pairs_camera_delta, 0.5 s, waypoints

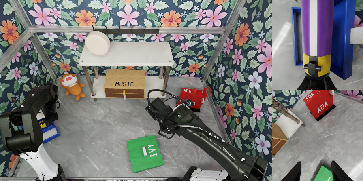R 164 121 733, 27 -1 96, 66 73 -18, 54. L -487 173 877, -36 68 64, -54 -71 46, 21. Camera 883, 1 -64 -76

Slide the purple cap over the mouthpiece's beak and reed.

R: position x=+0 y=+0 z=+0 grip=+1 | L: position x=-2 y=+33 z=-1 rotation rx=-6.7 ry=-0.5 rz=-1.4 grip=-11
